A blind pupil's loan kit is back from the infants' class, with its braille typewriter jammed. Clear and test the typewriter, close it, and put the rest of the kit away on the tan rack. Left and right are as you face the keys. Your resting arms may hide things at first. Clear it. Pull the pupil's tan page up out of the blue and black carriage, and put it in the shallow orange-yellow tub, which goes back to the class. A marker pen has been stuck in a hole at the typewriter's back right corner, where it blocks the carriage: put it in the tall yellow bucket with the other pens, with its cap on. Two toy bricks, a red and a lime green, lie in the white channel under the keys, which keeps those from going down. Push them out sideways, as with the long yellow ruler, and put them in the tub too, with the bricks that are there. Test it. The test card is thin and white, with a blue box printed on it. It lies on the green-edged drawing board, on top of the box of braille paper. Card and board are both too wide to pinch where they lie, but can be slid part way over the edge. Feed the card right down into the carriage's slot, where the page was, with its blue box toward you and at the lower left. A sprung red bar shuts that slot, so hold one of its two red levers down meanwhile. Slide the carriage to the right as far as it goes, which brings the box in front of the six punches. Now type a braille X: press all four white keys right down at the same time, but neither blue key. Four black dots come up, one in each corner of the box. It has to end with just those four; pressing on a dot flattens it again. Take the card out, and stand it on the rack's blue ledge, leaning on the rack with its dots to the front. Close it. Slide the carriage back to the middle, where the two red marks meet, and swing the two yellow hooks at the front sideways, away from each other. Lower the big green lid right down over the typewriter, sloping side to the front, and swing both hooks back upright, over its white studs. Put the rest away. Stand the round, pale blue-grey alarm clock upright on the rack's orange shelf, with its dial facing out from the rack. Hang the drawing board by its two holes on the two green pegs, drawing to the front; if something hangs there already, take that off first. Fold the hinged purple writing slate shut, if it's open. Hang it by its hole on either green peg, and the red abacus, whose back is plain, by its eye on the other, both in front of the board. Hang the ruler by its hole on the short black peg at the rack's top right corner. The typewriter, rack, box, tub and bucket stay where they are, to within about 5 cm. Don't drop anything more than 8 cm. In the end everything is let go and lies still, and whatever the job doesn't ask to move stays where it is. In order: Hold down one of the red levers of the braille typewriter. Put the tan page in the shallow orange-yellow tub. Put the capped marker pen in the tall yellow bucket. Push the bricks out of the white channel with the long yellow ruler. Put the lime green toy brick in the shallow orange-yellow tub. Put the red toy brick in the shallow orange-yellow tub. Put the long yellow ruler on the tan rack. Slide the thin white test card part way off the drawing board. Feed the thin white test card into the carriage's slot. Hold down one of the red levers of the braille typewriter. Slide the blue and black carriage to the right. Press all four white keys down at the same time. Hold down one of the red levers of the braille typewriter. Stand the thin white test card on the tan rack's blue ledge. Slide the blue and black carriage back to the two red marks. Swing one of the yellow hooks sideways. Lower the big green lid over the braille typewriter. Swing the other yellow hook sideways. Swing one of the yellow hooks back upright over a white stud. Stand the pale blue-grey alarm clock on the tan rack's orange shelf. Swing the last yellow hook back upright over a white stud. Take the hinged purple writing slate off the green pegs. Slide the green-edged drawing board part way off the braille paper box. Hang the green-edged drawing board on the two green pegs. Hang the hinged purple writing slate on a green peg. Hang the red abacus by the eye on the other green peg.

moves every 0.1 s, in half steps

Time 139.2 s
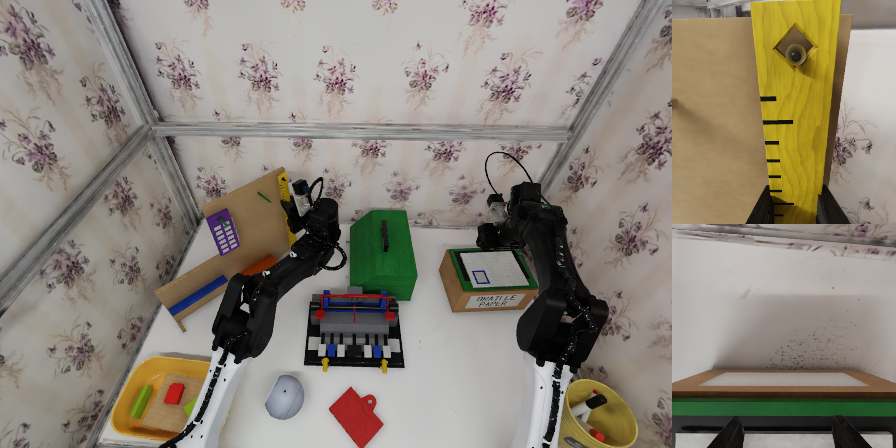C546 R608679401498589546600501503050 L463654426433502574574500567025

L491502509
L492502507
L494500504
hold
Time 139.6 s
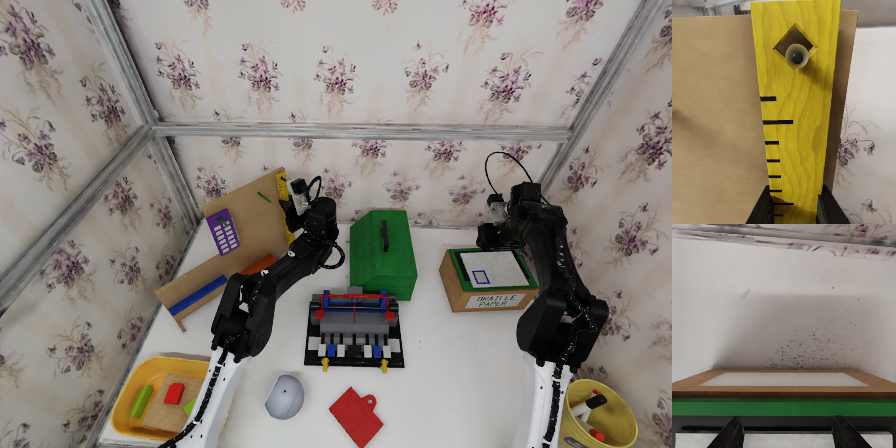C546 R608679401498589546600501503050 L462654427433503574574500567025

hold
hold
hold
R500514500 L502500500500498500519
R498526500 L502500500500498500520
